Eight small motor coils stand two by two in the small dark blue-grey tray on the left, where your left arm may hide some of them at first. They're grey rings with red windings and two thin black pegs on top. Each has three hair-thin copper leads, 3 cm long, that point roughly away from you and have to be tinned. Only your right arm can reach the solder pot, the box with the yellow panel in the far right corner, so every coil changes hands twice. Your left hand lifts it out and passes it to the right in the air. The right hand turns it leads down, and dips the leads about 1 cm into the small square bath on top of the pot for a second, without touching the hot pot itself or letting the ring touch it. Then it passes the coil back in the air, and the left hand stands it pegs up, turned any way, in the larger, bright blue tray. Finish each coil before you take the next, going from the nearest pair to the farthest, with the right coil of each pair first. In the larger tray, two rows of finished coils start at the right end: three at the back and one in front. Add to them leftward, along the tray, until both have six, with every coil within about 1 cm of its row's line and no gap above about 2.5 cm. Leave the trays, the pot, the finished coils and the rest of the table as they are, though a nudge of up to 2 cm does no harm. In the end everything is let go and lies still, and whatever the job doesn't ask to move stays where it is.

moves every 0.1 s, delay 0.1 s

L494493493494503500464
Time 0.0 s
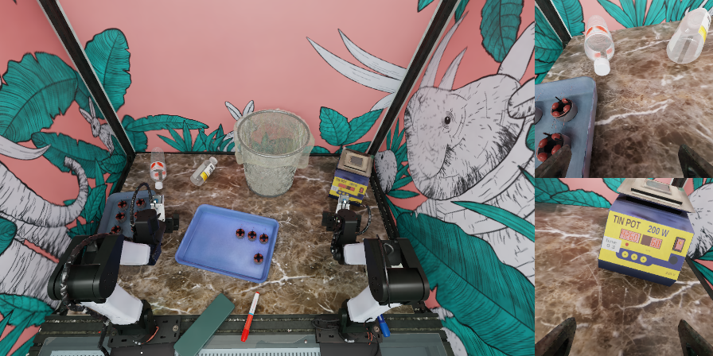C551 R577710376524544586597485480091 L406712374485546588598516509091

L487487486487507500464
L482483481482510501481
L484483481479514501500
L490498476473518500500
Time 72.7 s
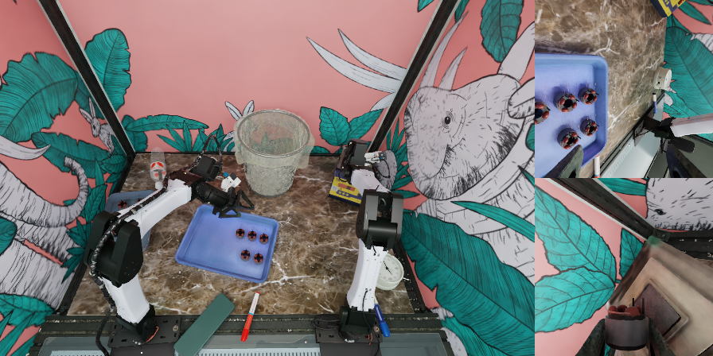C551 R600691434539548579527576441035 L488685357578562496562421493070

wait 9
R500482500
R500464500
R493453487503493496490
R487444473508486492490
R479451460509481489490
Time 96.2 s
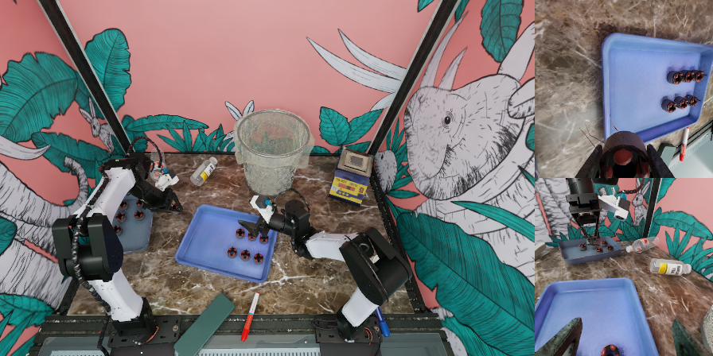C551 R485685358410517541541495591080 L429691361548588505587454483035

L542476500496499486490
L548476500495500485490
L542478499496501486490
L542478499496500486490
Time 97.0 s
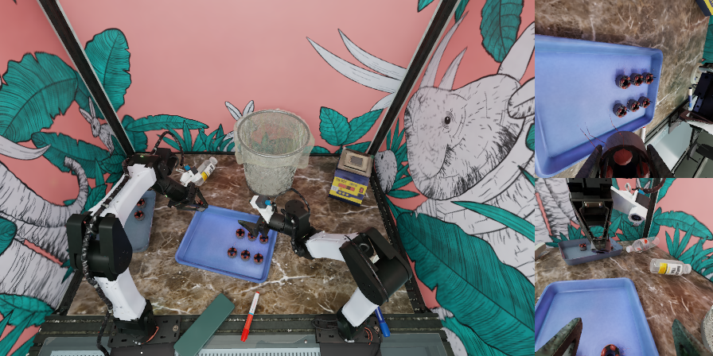C551 R485685358410517541541495591080 L451684360563578498577437489035

L544479503498499485490
L551479502498500483490
L543481502498501485490
L543487500499500488490
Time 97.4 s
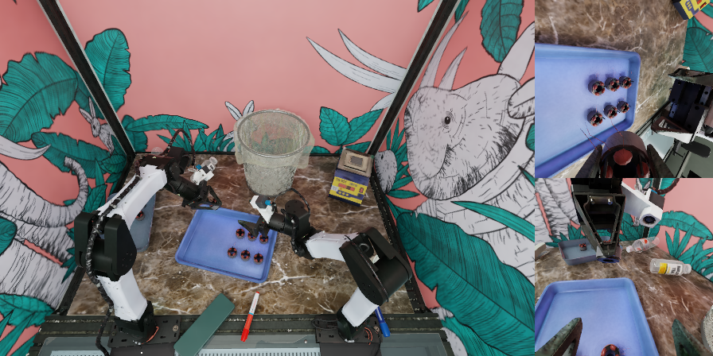C551 R485685358410517541541495591080 L465681360571570496570429492035

L542492499499500490490
L544494497500500491490
L541492496500500491490
L532494498502500492490
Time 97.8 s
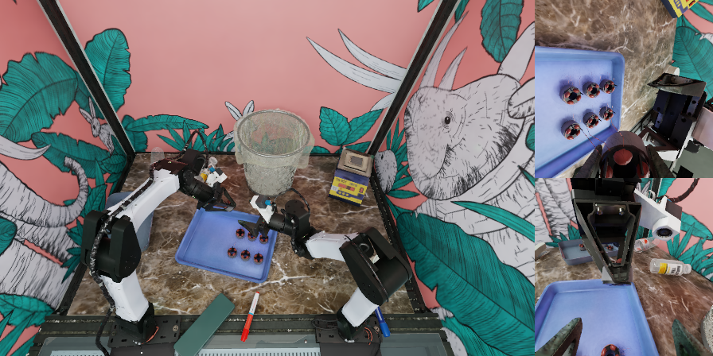C551 R485685358410517541541495591080 L477682359575566494566425494035

L525495499502500493490
L520495499503500494490
L518493499504501495490
L515492499504501495490
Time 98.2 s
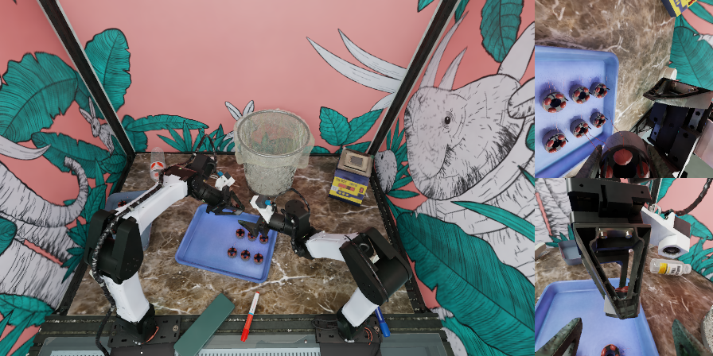C551 R485685358410517541541495591080 L483685358576565494565424496035

L514492499505501495490
L512493499505501496490
L512492499505501496490
L512490500505501496490
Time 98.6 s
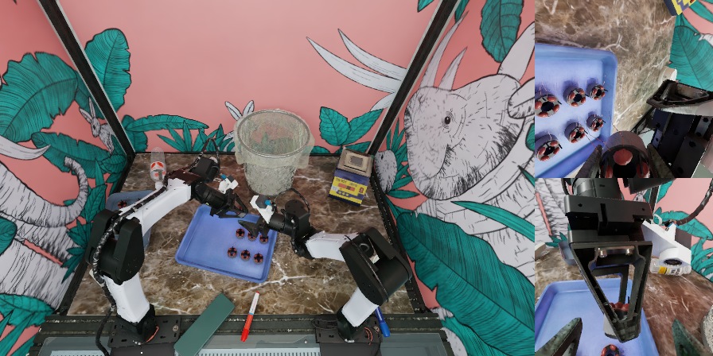C551 R485685358410517541541495591080 L486688357577564493564423497035

L510489501506501496490
L507488501506501497490
L505487501506501497490
L505486502506501497490
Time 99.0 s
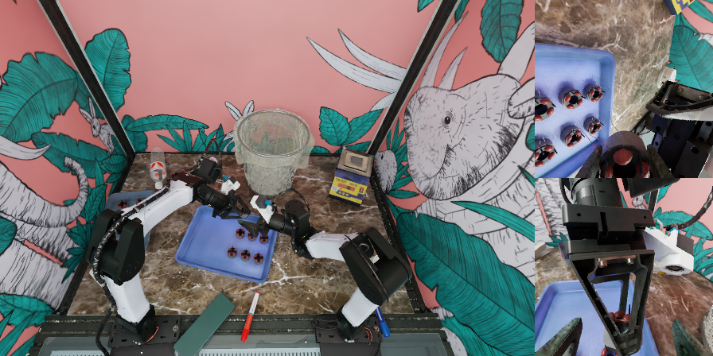C551 R485685358410517541541495591080 L487689357577563494563423497035

L504487501506501497490
L504486501505502497490
L503487501505501498490
L503488501504501498490
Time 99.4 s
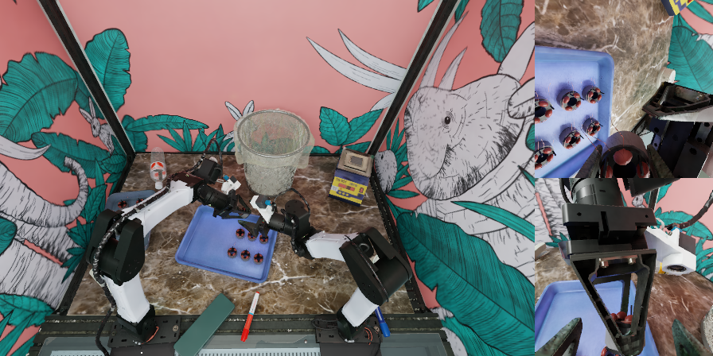C551 R485685358410517541541495591080 L488688357577563494563422497035

L502489501504501498490
L502493502503501499490
L501496502
L501498502
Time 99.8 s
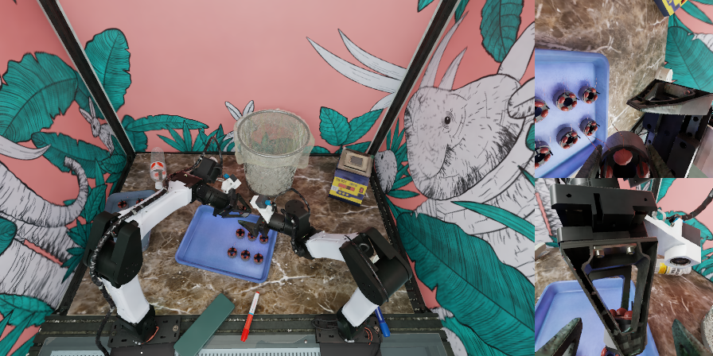C551 R485685358410517541541495591080 L488686357578562495562422494035

L501498502
hold
hold
hold
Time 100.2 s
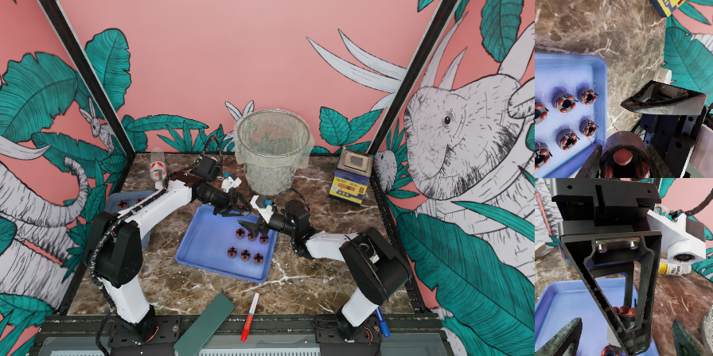C551 R485685358410517541541495591080 L488685357579562496561421493035

L500503499
L500503499
L500503499
L499502500
L499502500
R500500500500500500460 L499502500
R500500500500500500460 L499502500
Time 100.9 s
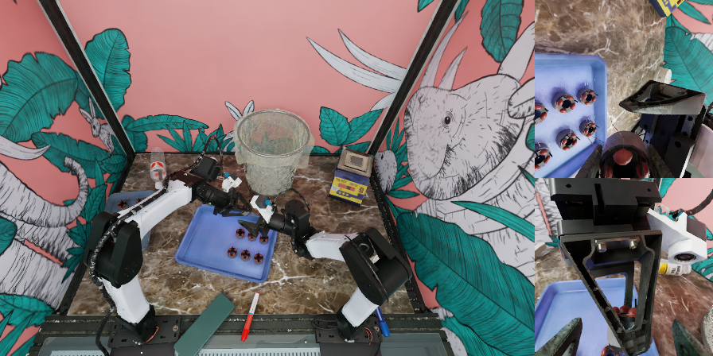C551 R485685358410517541541495591071 L489685357578562496561422492035

R500500500500500500461 L500502500
R500501500500500500481
R499500499500500500488
R499500499500500500488
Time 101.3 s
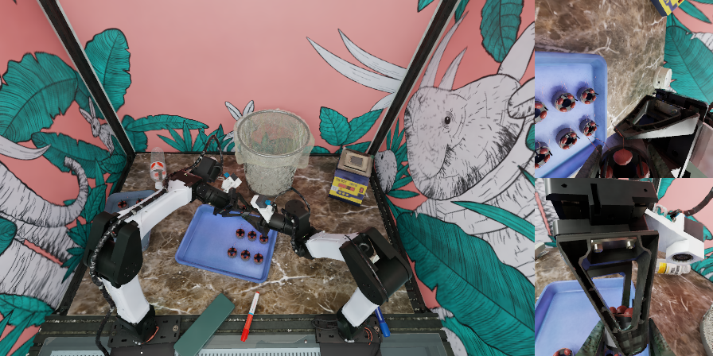C551 R485685359411517541541495591035 L489685357578562496562422492035

R499500499500500500488
L500501501500500500520
L500501501500500500520
L500501501500500500515
L500502501
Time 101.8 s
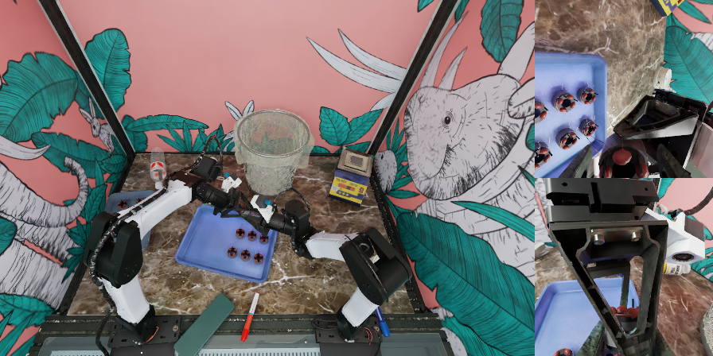C551 R485685359411517541541495591035 L489685357578562496562422492054

L500502501
hold
R507506498 L500501500500500500516
R514511495 L500500500500500500516
R523518491 L499500500500500499509
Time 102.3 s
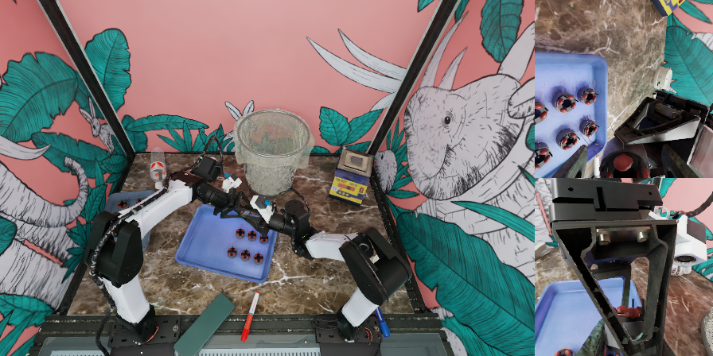C551 R485686358410517541541495591035 L489685357578562495562422493065

R528521489
R536512493500505504490
R541501497499509508490
R537493498499510510490
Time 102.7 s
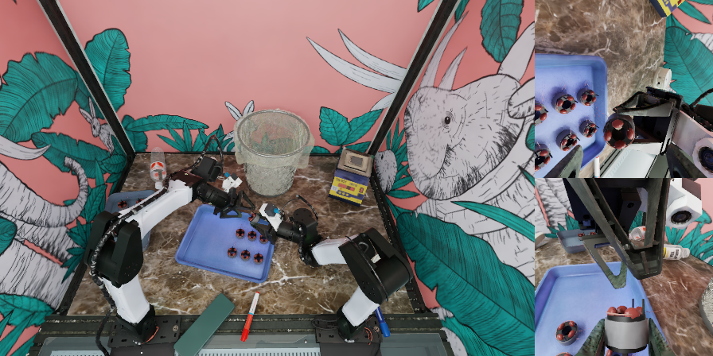C551 R494694355412520544544499590035 L489685357579562496561421492070

R539483503499512512490 L500501498
R540475506500514514490 L500501498
R538476507499514513490 L500501498
R540477509498515513490 L500501498
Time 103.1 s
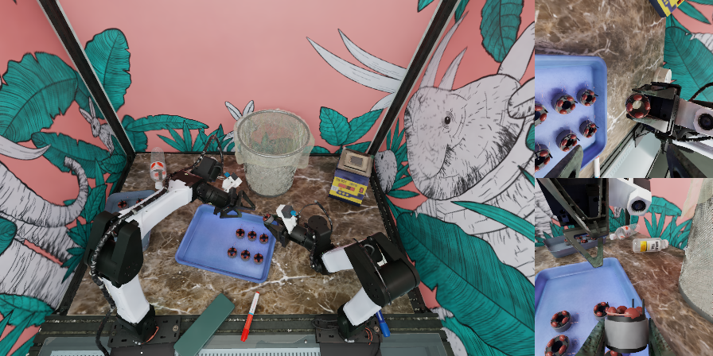C551 R506694357417516554556506583035 L489685357579562496561421492070

R541479511496516513490 L500501498
R539481510496515511490 L500501498
R540482512495515512490
R541483513495516512490
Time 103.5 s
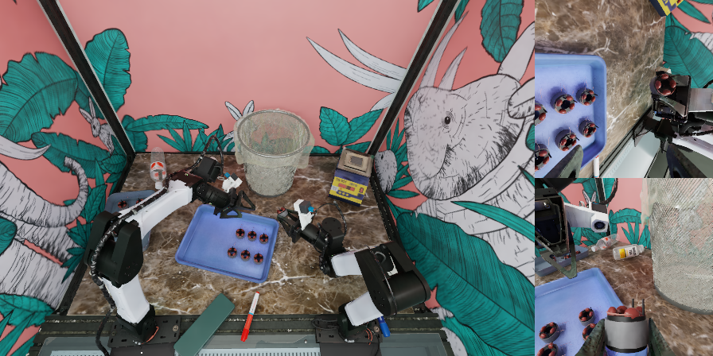C551 R518689361425510566566515573035 L489685357579561495561421492070

R538488512494515511490
R539488512493515511490
R540489514492516511490
R538491514492515510490
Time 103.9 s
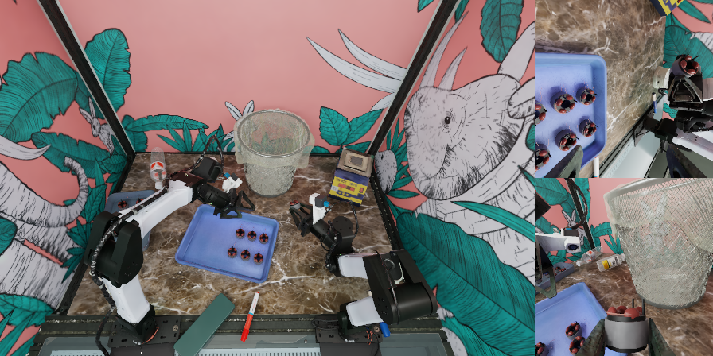C551 R529684365435506576574525562035 L489685357579561495561421492070

R538491517492516511490
R539489520492516512490
R537486520493516511490
R538483522494517511490
